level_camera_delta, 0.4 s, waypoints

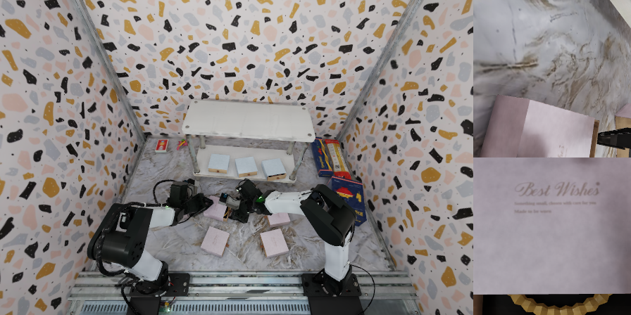R -2 856 394, -55 82 15, 27 1 96, 43. L -99 821 425, 66 59 46, 64 -76 5, 4. Camera 870, 1 77 64, 100 -2 0

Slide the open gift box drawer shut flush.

R471491510502499504501 L492521486490497505501
